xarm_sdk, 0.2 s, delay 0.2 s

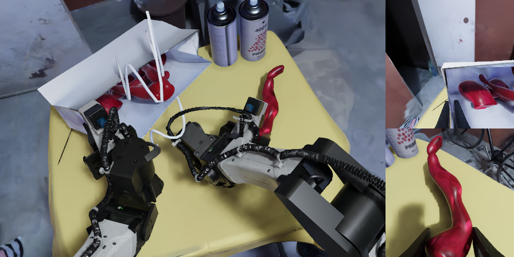R 372 -121 59, 58 -57 -58, -68 -73 5, 51. L 387 200 222, 85 52 -10, 50 -85 -16, 6. Camera 9 -10 861, 45 3 -89, -19 -97 -12
right.set_servo_cartesian([371.6, -121.2, 58.6, 174.7, -54.3, -38.3])
right.set_gripper_position(465)
left.set_servo_cartesian([387.0, 199.7, 221.9, -123.6, -79.2, -25.4])
left.set_gripper_position(54)

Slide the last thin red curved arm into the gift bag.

right.set_servo_cartesian([375.3, -117.7, 76.4, 178.6, -56.4, -41.8])
right.set_gripper_position(398)
left.set_servo_cartesian([386.8, 199.8, 222.1, -123.5, -79.4, -25.4])
left.set_gripper_position(4)
